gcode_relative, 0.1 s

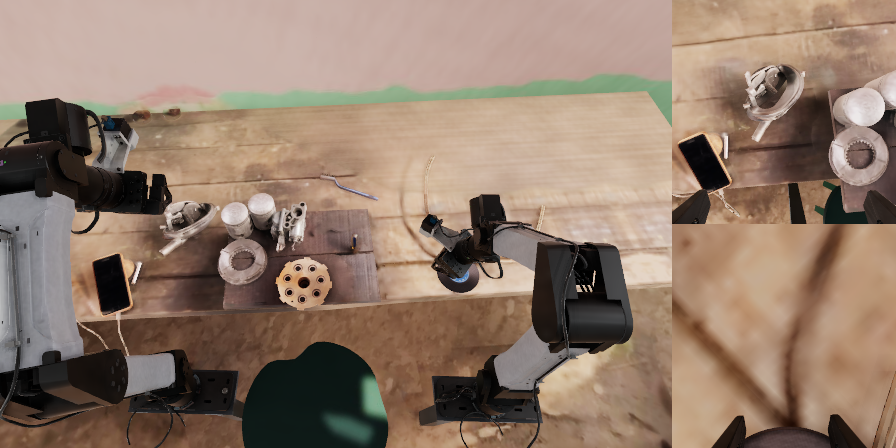R 314 -255 14, 23 31 -92, 78 -62 -2, 52. L 280 351 312, 46 -2 -89, -2 -100 1, 95. Camera -92 -4 872, 50 1 -86, 2 -100 0

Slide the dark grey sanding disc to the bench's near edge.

T1 G91 G1 X-2.7 Y-1.7 Z12.8 A0.0 B0.0 C0.0 S52.0
